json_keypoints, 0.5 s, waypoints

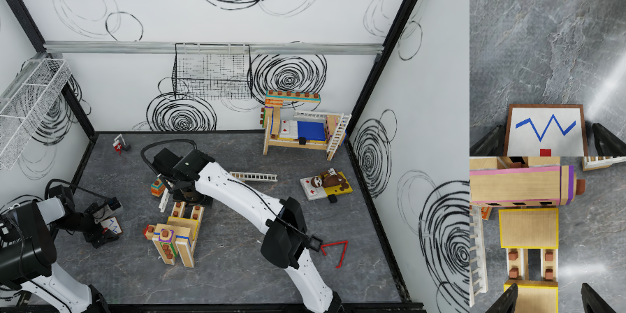R 298 51 182, 32 2 -95, -17 -98 -8, 61. L 285 363 18, 27 -38 -88, -82 -57 -1, 89. Camera -131 -49 897, 64 -2 -77, -1 -100 1
{"right": {"points": [259.5, 48.8, 296.1, 304.5, 91.2, 185.5, 290.6, 11.1, 179.2]}, "left": {"points": [252.4, 408.8, 123.7, 240.0, 332.0, 17.3, 329.8, 394.0, 18.0]}}

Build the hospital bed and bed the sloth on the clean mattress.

{"right": {"points": [260.3, 49.4, 296.1, 304.6, 90.7, 184.8, 290.9, 10.5, 179.4]}, "left": {"points": [252.6, 409.1, 122.7, 263.0, 347.5, 16.7, 307.8, 378.0, 17.2]}}
